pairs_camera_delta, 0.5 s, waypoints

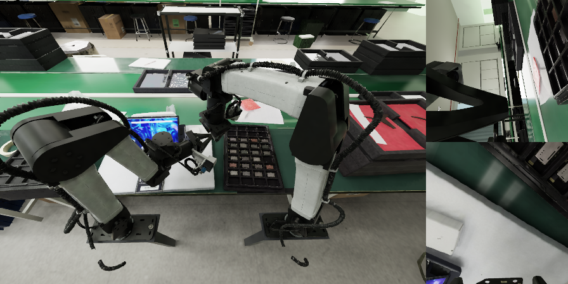R 2 -28 557, -6 57 82, 58 69 -43, 48. L -11 -21 556, 82 -43 38, -9 56 82, 1. Camera 558, 1 -62 -79

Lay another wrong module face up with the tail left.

R: position x=-1 y=+0 z=+0 rotation rx=+0.5 ry=-0.9 rz=-0.3 grip=-24 | L: position x=+0 y=+0 z=+0 rotation rx=+0.2 ry=+0.1 rz=-0.2 grip=-1
